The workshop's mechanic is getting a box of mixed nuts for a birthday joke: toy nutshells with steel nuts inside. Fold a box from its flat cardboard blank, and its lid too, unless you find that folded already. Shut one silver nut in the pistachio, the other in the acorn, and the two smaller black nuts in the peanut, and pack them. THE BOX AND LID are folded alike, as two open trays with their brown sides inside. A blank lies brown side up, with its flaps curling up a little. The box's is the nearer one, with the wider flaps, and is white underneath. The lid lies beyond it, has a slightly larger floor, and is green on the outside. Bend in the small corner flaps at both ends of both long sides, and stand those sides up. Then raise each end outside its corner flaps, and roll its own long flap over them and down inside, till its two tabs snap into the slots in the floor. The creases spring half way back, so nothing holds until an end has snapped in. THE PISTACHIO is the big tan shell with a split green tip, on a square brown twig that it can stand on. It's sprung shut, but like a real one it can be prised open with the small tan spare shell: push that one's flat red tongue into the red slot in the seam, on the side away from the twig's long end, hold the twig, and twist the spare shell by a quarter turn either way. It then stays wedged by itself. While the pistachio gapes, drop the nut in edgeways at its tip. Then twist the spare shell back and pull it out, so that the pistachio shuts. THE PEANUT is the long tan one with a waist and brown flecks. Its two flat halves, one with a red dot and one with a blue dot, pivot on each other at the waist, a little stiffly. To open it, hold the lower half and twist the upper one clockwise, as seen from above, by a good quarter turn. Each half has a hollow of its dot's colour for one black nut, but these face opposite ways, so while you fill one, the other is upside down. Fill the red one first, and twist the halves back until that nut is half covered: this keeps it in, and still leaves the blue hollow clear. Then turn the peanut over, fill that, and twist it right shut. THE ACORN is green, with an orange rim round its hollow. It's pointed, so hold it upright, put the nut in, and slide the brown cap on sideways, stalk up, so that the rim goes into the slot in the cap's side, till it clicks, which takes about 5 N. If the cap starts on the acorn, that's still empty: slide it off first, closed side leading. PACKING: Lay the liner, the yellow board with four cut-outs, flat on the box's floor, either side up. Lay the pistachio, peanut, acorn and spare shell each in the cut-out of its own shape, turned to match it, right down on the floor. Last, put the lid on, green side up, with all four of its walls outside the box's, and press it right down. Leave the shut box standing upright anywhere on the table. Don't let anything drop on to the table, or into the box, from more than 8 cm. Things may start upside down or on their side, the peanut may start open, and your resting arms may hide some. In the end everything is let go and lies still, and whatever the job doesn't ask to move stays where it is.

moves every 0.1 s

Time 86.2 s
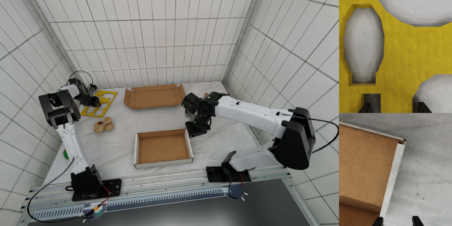C549 R531646335485598511592509537029 L366671417508588546598500482044

R516482502510457514500 L500501506
R514482502511455515500 L500501505
R512482502512454516500 L500501505
R510482500512453516500 L500501505
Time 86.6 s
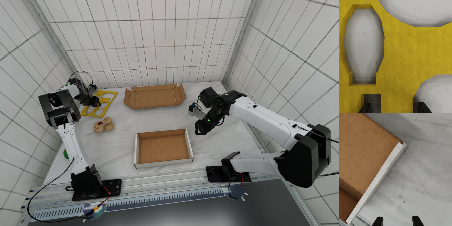C549 R539642338468594512572516567029 L366671417508588546598500482044

R509483498512453517500 L500501505
R508483497513452518500 L500501505
R507482497513453519500 L500501505
R505481497513454519500 L500501505
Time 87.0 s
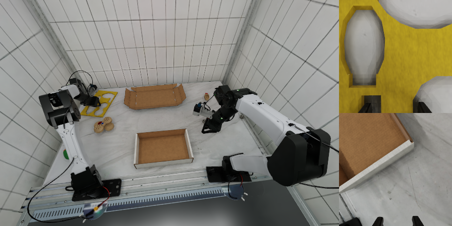C549 R546641341452588504540518590029 L367671418508588547598501482044

R503480498513457519500 L500501504
R502480497513459519500 L499501503
R502483495512463517500
R502484494511467516500
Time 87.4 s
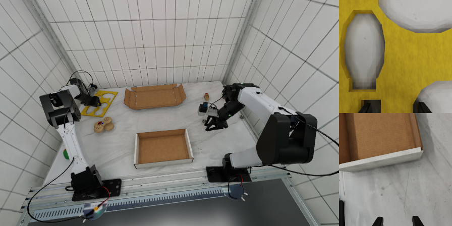C549 R549641345441580492504513599029 L367671419508588547599501483044

R502486494510472515500
R501487494508476514500
R500488494506481512500
R500487494505484510500
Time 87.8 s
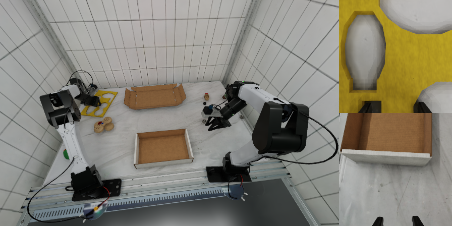C549 R551641346436575484481505598029 L367671419508588547599501483044

R499487495504489508500
R498487495502492507500
R497487494501496506500
R497487494499498505500
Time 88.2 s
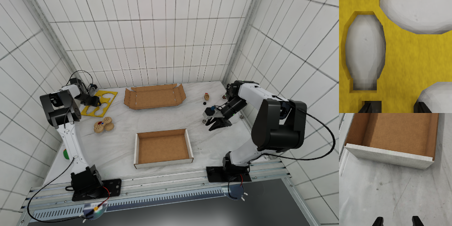C549 R551641346436574481473501596029 L367671419508588547599501483044

R497487495499499505500
R497487495498500504500
R497488495498501504500
R497488495498501504500
